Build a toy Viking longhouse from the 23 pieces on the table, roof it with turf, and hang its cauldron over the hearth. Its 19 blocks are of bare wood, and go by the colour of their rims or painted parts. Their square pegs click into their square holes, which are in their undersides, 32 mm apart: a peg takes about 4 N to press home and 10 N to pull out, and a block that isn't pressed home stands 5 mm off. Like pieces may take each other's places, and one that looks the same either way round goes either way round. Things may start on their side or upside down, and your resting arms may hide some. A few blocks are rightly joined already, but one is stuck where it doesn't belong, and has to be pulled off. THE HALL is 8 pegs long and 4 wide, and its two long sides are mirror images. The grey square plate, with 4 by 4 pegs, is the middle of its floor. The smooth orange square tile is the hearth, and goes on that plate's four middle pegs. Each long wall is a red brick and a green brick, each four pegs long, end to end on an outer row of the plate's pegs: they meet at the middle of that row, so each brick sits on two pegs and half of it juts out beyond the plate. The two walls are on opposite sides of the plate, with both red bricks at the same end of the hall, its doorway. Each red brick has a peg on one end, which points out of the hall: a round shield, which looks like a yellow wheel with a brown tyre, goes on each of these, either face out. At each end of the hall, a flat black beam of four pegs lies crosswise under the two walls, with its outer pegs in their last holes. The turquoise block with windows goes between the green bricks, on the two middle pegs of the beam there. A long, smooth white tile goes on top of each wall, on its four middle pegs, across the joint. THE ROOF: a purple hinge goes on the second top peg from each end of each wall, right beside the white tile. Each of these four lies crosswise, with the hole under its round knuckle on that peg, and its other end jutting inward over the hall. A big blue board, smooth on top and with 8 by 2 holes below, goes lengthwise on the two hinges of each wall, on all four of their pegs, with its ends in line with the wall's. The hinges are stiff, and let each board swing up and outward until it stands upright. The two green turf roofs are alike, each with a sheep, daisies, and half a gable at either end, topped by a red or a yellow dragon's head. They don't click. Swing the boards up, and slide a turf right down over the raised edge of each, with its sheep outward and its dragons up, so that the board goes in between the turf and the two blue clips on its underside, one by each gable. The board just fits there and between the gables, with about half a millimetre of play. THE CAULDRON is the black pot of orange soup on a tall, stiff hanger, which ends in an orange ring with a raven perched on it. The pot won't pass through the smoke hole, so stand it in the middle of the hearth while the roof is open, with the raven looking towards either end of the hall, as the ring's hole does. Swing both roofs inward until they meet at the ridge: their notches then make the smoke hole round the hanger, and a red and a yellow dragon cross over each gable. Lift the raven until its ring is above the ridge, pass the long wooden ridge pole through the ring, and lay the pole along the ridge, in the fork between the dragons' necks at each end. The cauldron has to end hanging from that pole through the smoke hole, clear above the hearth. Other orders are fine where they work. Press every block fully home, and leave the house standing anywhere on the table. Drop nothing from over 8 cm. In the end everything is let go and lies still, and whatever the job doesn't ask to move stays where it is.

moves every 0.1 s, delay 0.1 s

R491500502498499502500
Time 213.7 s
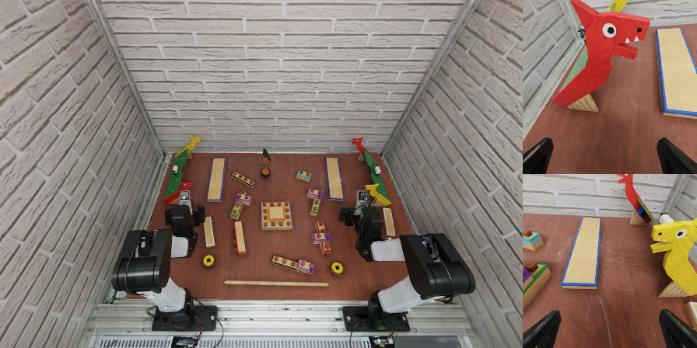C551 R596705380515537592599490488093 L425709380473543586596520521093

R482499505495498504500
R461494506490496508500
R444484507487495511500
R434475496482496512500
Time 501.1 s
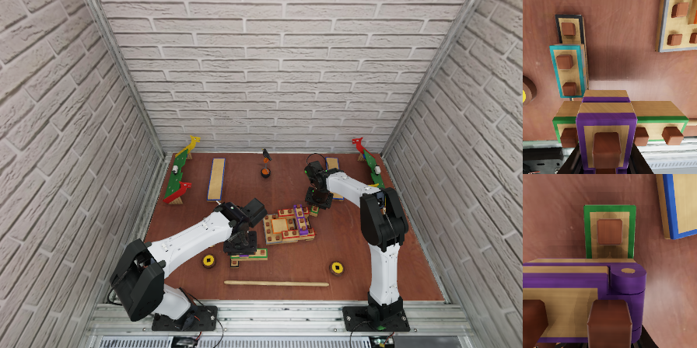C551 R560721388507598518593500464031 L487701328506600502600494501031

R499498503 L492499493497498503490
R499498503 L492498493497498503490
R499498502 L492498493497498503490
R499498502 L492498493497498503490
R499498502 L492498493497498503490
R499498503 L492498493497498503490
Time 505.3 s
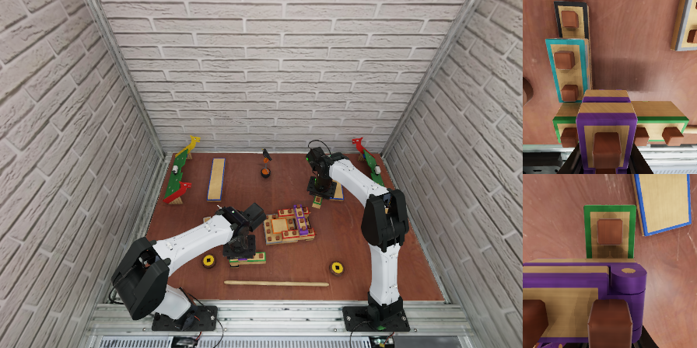C551 R560705388509599514593497464031 L485706327504600500600496503031

R501484500504501501490 L498509500
R501484500504501501490 L498509500
R501484500504501501490 L498509500
R501484500504501501490 L498509500
R500484500504501501490 L498509500
R500485500504501501490 L498509500
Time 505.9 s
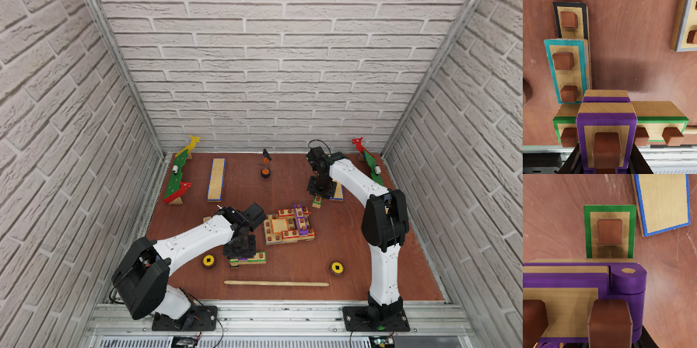C551 R560704388508599515593498464031 L485706327504600500600496503031

R501489500503501501490 L498508499
R501495500 L499505499
R501497500 L500501500
R500497500
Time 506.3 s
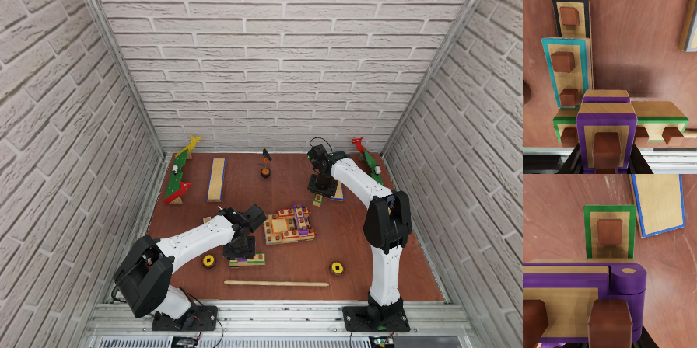C551 R560702388507598517593499464031 L485709327503600499600497503031

R500497500
R500497500
R501497500
R501497500
R500497500
R500497500
R500497500
R500497500
R500497500
R501497500
R501497500
R501498500
hold
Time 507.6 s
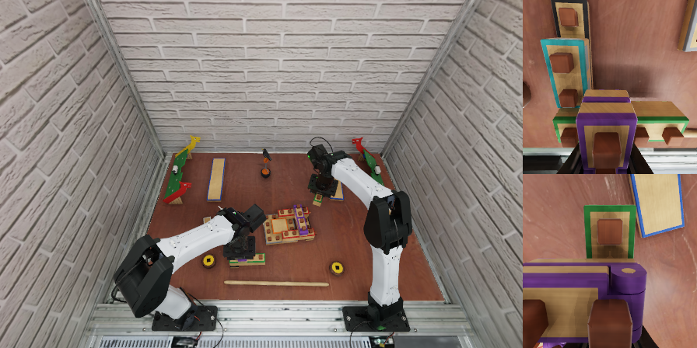C551 R560701388507598518593500464031 L485709327503600499600497502031

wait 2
L500501500
L499501500
hold
L499502501500499501490
L499502500
R500502499
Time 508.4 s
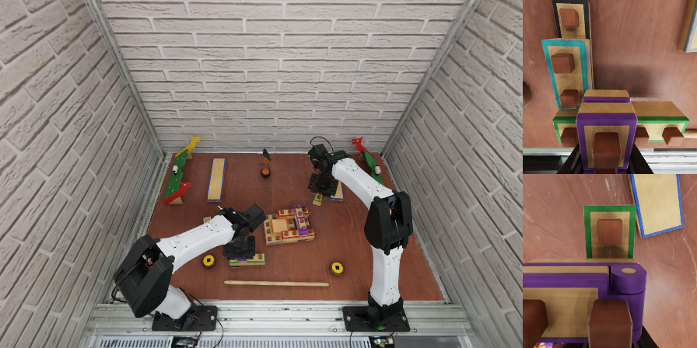C551 R560700388507598518593500464031 L485709327503600499600497502031

hold
hold
L499502500
L499503501
L499505500
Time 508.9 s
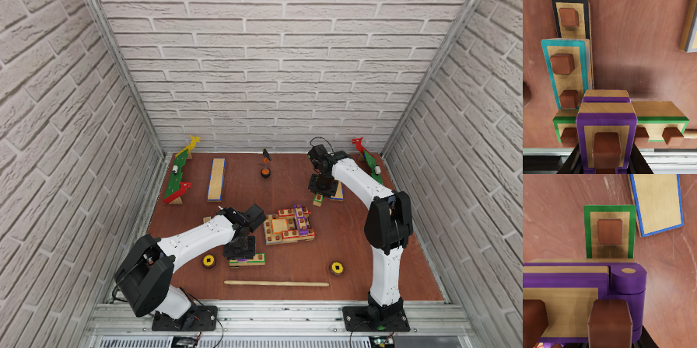C551 R560701388507598518593500464031 L485709327502600499600498502031

L499506500
L498506500
L499505501
L499504501
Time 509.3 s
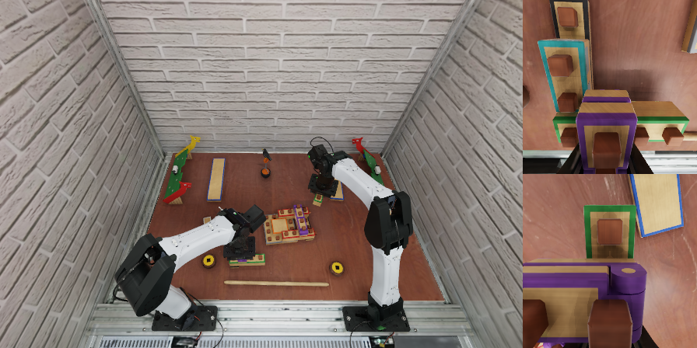C551 R560701388507598518593500464031 L485710327502600499600498502031

L499504501
L499503500
L499502500
L499502500
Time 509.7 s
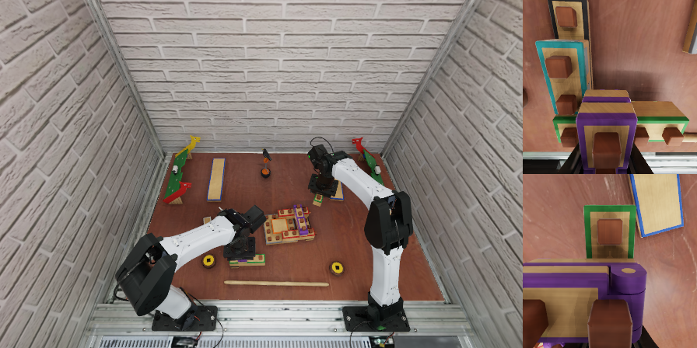C551 R560701388507598518593500464031 L485711327502600499600498502031

L499502500
L499502500
L499502500
L499502500
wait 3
L499504499499500500490
L498506498
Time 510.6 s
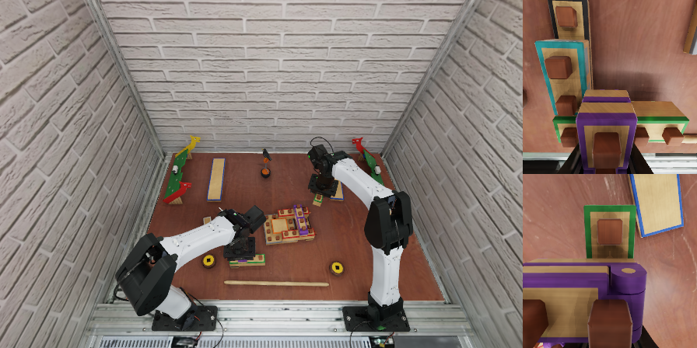C551 R560701388507598518593500464031 L485711327502600499600498503031

L498512495496500501490
L497517492494500502490
L497518491494500502490
L496519489493500502490
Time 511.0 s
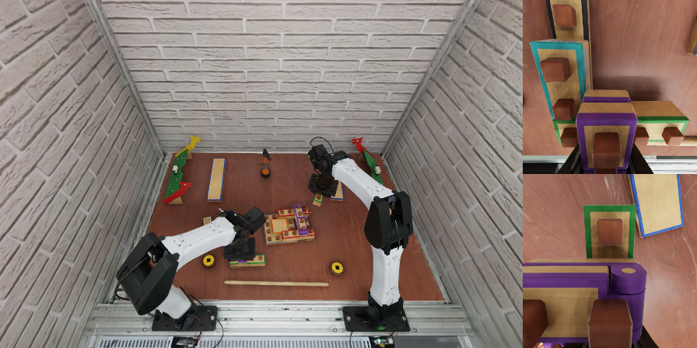C551 R560701388507598518593500464031 L485712327502600499600498503031

L496519489493499502490
L495519489493500502490
L495519489493500503490
L495519489493500503490
L495516490494500503490
L495514491495500502490
L496509494496500502490
L498504497498500501490
L498502498
L499500500500500500490
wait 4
L499497500
L499494500
L500487500
L500479500
L500469500
L502461502
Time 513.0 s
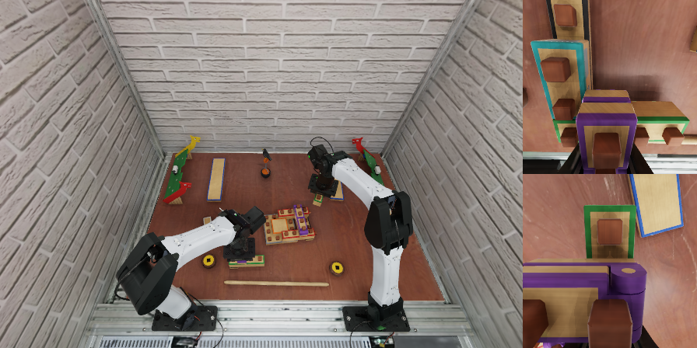C551 R560701388507598518593500464031 L484711326501600498600499503031

L501456501
L499453499
L497458497
L497464496
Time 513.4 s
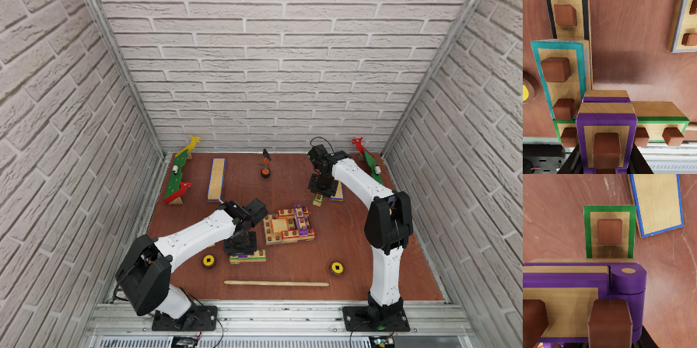C551 R560701388507598518593500464031 L486701328502600498600498503031

L496475496
L496481496
L498485497
L500485499
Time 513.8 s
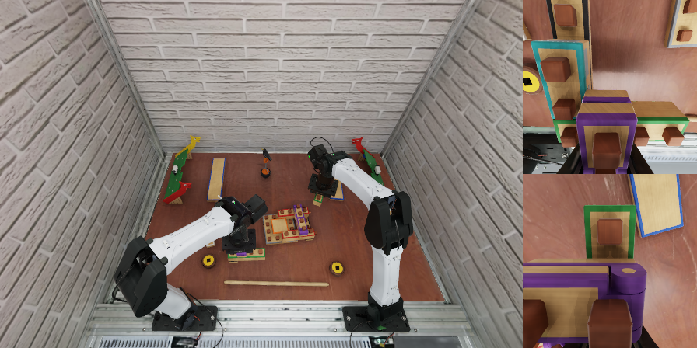C551 R560701388507598518593500464031 L485697327500600497600500503031

L501485500502500498490
L501485501503500498490
L501485501503500497490
L501486501503500497490
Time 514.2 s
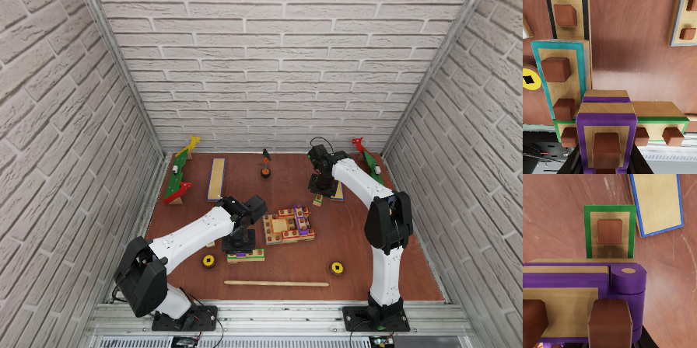C551 R560701388507598518593500464031 L484697327500600496600500503031

L501486501503500497490
L502486501503500497490
L502486501503500497490
L501486501503500497490
L501486501503500497490
L501486501503500497490
L502486501503500497490
L502486501503500497490
L502487501502500498490
L501489501
L501490501
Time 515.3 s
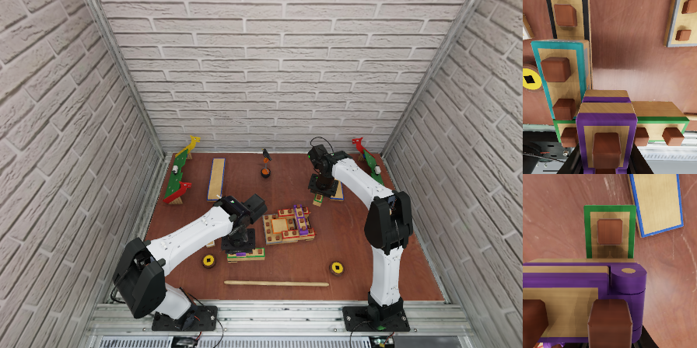C551 R560701388507598518593500464031 L484696327501600497600499504031

L501491501
L501492500
L501492501
L501492501
L501492501
L501492501
L498488506504495498490
L494485512507490498490
